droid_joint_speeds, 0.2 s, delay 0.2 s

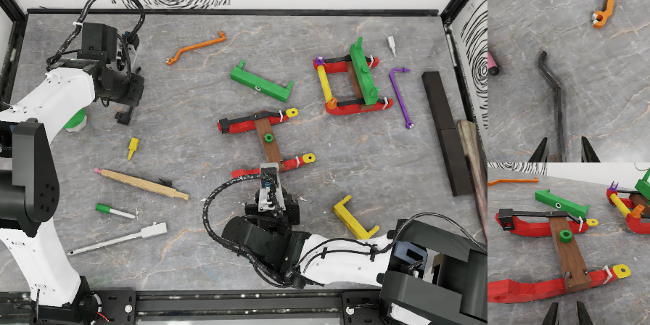R joints 69 97 33 10 61 41, 249 -69 73, 92 -5 -39, 1 -99 15, 15. L joints -6 118 83 -29 4 10, 481 244 55, 43 -11 -89, -28 -96 -2, 27. Camera -7 5 853, 36 -2 -93, -1 -100 2

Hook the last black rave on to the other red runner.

[0.00, 0.00, 0.00, 0.00, 0.00, 0.00, 0.84, -0.01, 0.00, 0.00, 0.01, -0.01, 0.00, 0.72]
